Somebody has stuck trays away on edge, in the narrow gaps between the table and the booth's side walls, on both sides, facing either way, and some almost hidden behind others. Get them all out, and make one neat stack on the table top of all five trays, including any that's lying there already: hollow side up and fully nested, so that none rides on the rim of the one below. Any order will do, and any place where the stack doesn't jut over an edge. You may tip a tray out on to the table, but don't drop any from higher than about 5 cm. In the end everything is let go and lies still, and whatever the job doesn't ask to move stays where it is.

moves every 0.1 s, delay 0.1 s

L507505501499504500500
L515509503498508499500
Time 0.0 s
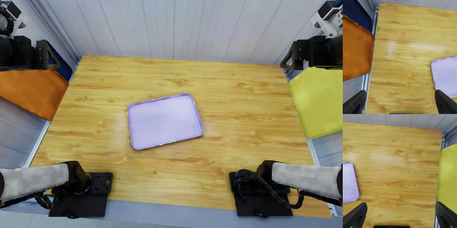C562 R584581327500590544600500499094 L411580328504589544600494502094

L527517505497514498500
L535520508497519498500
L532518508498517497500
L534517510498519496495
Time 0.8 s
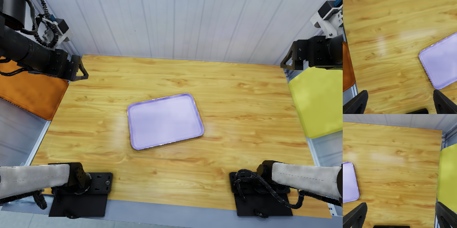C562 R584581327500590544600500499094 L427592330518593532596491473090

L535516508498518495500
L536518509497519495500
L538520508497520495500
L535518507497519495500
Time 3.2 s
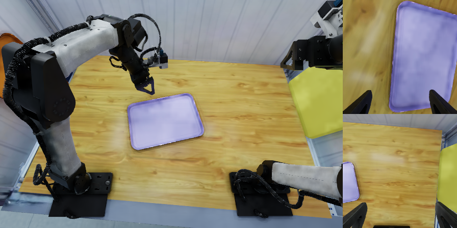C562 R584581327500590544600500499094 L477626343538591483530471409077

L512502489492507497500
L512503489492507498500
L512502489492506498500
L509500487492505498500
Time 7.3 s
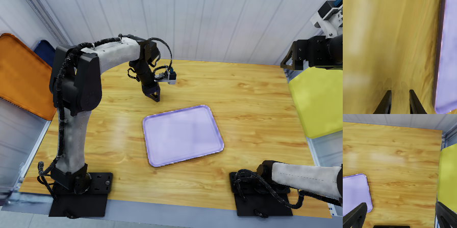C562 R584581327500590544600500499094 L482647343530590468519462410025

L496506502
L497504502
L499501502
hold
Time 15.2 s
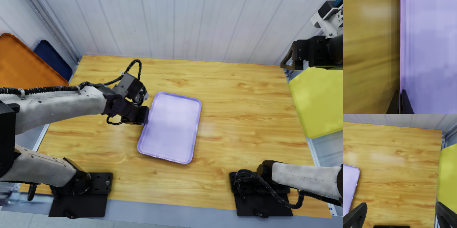C562 R584581327500590544600500499094 L474648316538592508591465480004

L501502511505496500497
L501501511505496500497
L501501511505496500497
L501501510505497500497
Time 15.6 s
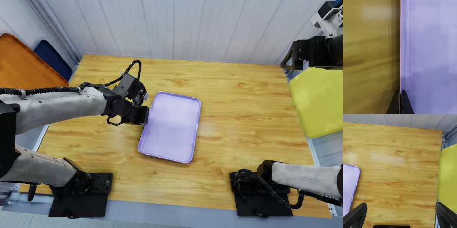C562 R584581327500590544600500499094 L474648316538592510592465480004

L501501509504498500497
L501500507503498500497
L502500505
L502500503
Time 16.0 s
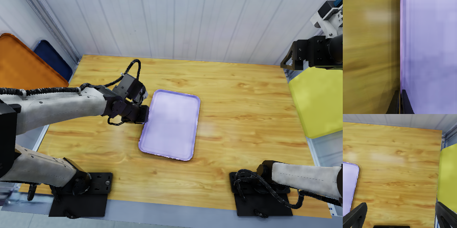C562 R584581327500590544600500499094 L474648318536592514592466482004

L502500501
hold
hold
hold
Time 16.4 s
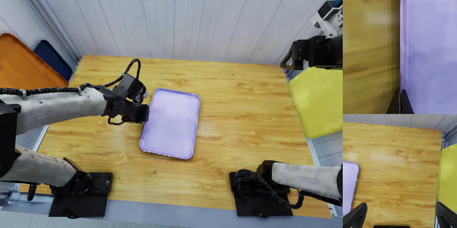C562 R584581327500590544600500499094 L474648319537592515592466482004

L501501499500501500514
L501501499500501500506
hold
L499502497
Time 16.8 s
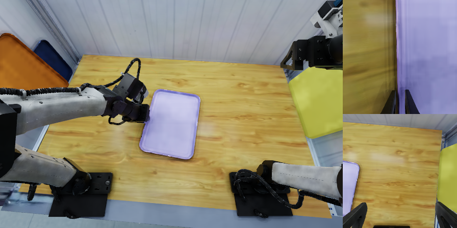C562 R584581327500590544600500499094 L475648319538591516592465481009

L498502497
L498502497
L498502497
L498502497498500500515
L498502497498500500515
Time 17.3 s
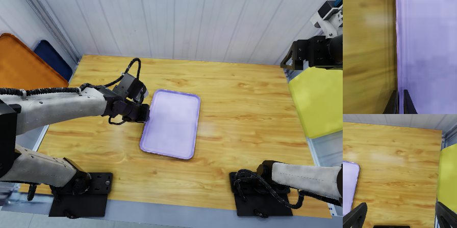C562 R584581327500590544600500499094 L475648319538591516592465481016

L498502497498500501508
L498502498
L497502498
L497502498
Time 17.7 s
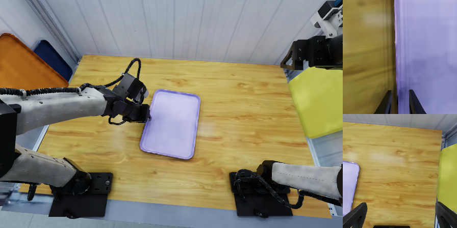C562 R584581327500590544600500499094 L475648319538591515592465481024

L498502499499500501510
L498501500500500501510
L499501500500500500506
hold
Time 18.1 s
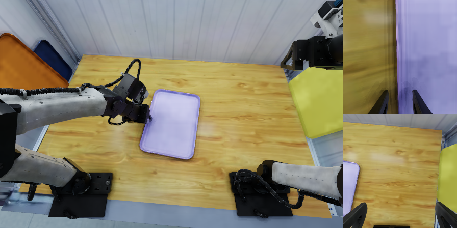C562 R584581327500590544600500499094 L475648318538592514592465481033

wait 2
L499498500
L498495499
L496489498
L495482497
L490475499503498501500
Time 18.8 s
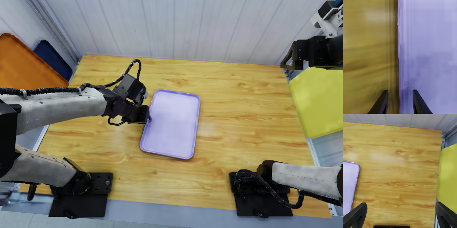C562 R584581327500590544600500499094 L473649317536593512592466482034

L486468502505495501500
L476466505509490503500
L467469507511486506500
L458473507513481509507
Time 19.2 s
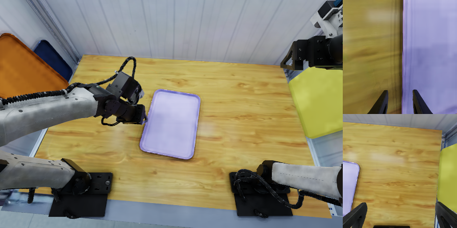C562 R584581327500590544600500499094 L469641316535592518593468484034

L451479504513477511507
L460487502509481509500
L459486503510480509500
L456484505511479510500
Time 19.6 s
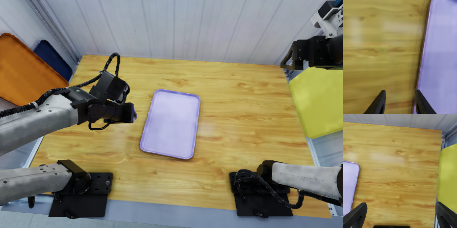C562 R584581327500590544600500499094 L459637316524592531597477496040

L463486504510482508500
L460483505511481509507
L456482504512479510507
L462485503510482508500
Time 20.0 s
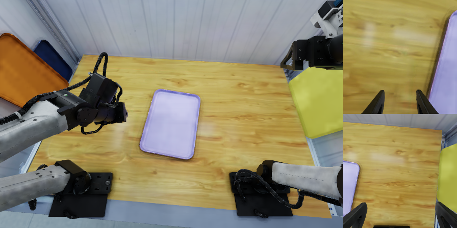C562 R584581327500590544600500499094 L450634317511591541598484509047

L459483503511480509500
L455482503512479510500
L462485503511482509500
L458483502512481509508
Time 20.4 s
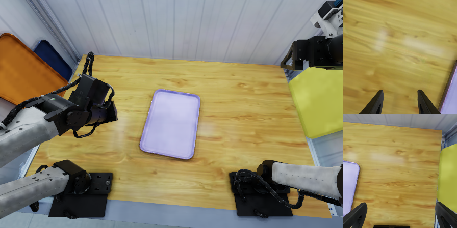C562 R584581327500590544600500499094 L440630318498587549597490522047

L455481502513479510508
L461484502511482509500
L459481502513480510500
L455480501514479511500
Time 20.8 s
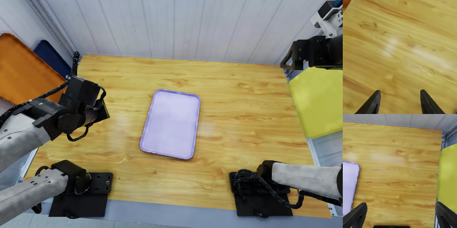C562 R584581327500590544600500499094 L431628318485583554594495535054

L462482501512482509500
L458479501513481509507
L455478501514479510507
L462481500513482509500
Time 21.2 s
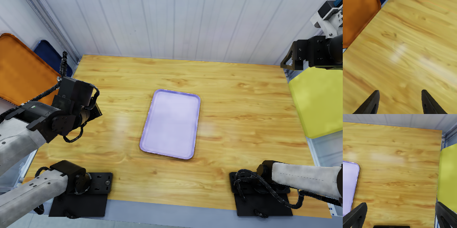C562 R584581327500590544600500499094 L420625319469577556587499549061

L461478501515481510500
L458475503517480511500
L464476504516482509500
L462473504517482510507
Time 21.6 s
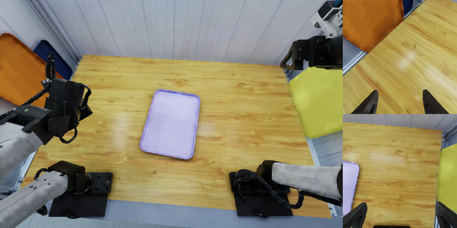C562 R584581327500590544600500499094 L411624318456571555580503560061

L459471505518481511507
L464474504516483509500
L462472504517483511500
L462471504517483512500
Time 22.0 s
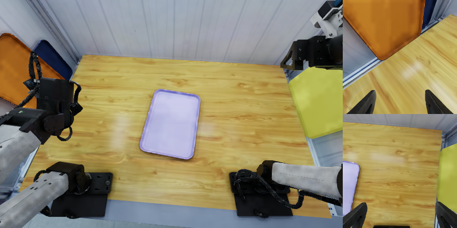C562 R584581327500590544600500499094 L401620319443563553569502572067

L465473502516484511500
L468472503516485511507
L471473503515487510507
L472475502514487510500
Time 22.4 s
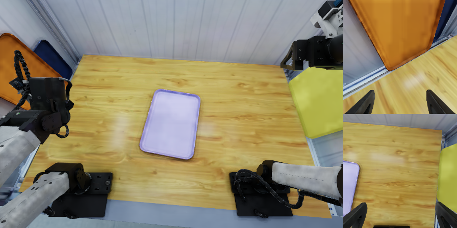C562 R584581327500590544600500499094 L392617320432554550559500581074

L475477501512488509500
L479479502511489508500
L484481501509491507500
L485483500509492507500
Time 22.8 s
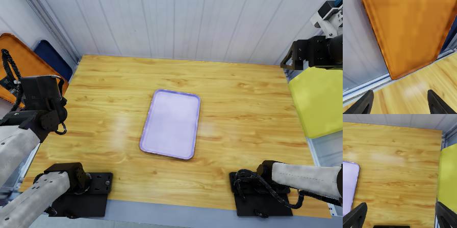C562 R584581327500590544600500499094 L387615320426549547553498585074

L485483499509492507500
L484483499509491507500
L484482499509491506500
L484482499509492506500
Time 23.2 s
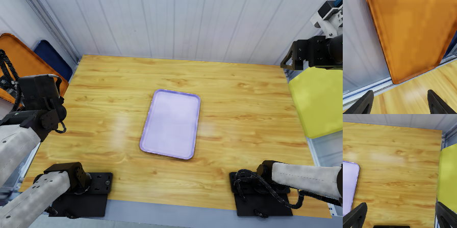C562 R584581327500590544600500499094 L385615321424546545550497587074

L487483499508493506500
L490484499508494505500
L493486499507495505500
L493487498506495504500
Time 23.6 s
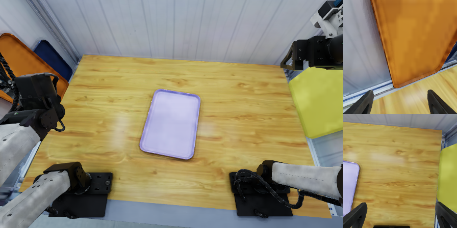C562 R584581327500590544600500499094 L383613321422544545548496588074

L493488498506495504500
L493488498506495504500
L494489498505496504500
L496492498504497502500
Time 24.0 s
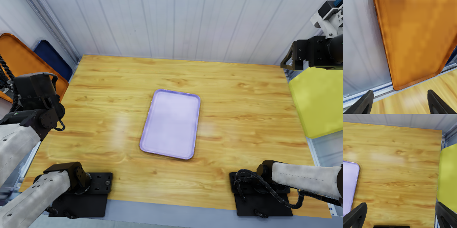C562 R584581327500590544600500499094 L382612321420540544546495589074

L498495499502498501500
L499497499
L500498500
L501498500
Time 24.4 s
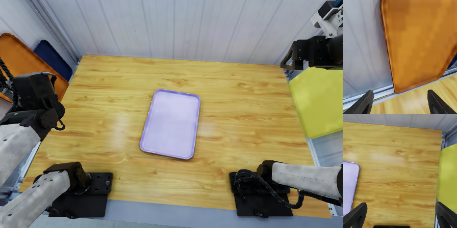C562 R584581327500590544600500499094 L381611321418539543544495589074

L501498500
L501498501
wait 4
L496503500502500502492
L492507500503500504492
L484516500504500508476
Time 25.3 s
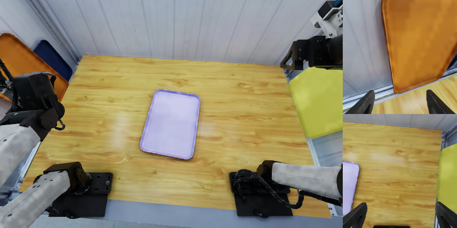C562 R584581327500590544600500499094 L380611320418537543543492590067

L479522500505500512480
L477522504506502514472
L479515509508504514482
L486503513509505511491
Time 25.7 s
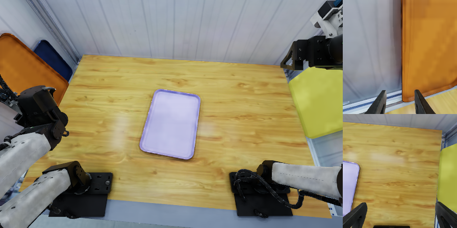C562 R584581327500590544600500499094 L372623317413529539540497592030

L488493515510506510494
L489487515511506509494
L492493511506505506500
L494497509503505504500
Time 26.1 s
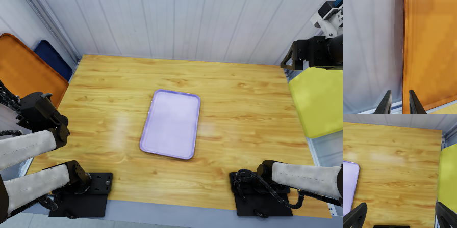C562 R584581327500590544600500499094 L368623320411521541540494591024

L494498510502505503500
L495502508500505502500
L496502509500505501500
L496499510501505501500
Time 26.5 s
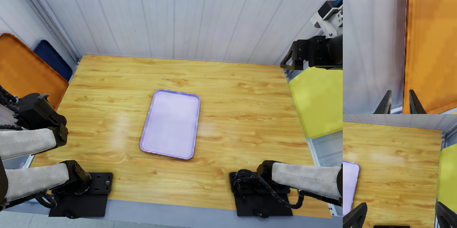C562 R584581327500590544600500499094 L366623321411519541541493591024

L494500511500505501500
L493500512500505501500
L494499513500505502500
L497498512501505502500
